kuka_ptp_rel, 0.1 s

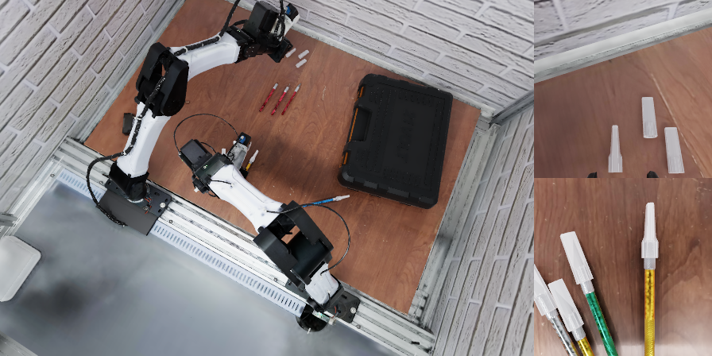R joints 73 115 84 -49 22 71, 183 70 65, 39 4 -92, 0 -100 -4, 26. L joints -14 140 113 -14 5 4, 627 129 81, 71 -27 -65, -35 -94 1, 26. Camera 11 -130 908, 23 12 -97, 47 -88 0

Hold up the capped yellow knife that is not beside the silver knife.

R: PTP_REL {A1 0.00, A2 0.01, A3 0.05, A4 0.03, A5 -0.04, A6 0.00}
R: GRIP(26.8)
L: PTP_REL {A1 -0.02, A2 -0.05, A3 -0.18, A4 0.01, A5 -0.02, A6 -0.01}
